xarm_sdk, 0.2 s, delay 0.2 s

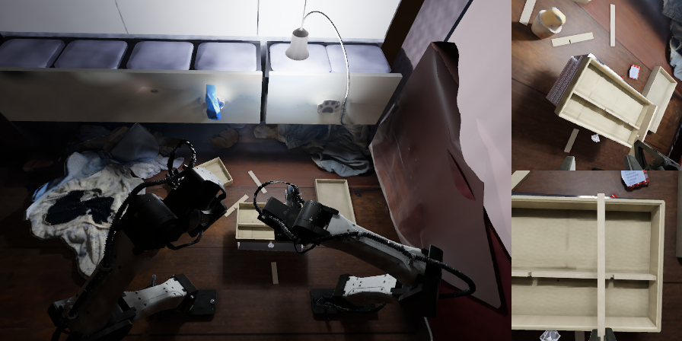R 175 -71 199, 43 -2 -90, 0 -100 2, 3. L 165 133 338, 52 -25 -82, 44 -74 51, 32. Camera -132 49 943, 56 -2 -83, -1 -100 2
right.set_servo_cartesian([174.7, -71.4, 199.3, 178.5, -25.6, 0.9])
right.set_gripper_position(23)
left.set_servo_cartesian([165.5, 133.4, 337.7, 148.0, -15.9, 40.6])
left.set_gripper_position(286)

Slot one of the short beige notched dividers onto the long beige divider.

right.set_servo_cartesian([173.8, -71.7, 204.6, 179.6, -25.3, -0.8])
right.set_gripper_position(0)
left.set_servo_cartesian([166.3, 132.7, 338.4, 147.6, -15.9, 40.7])
left.set_gripper_position(295)
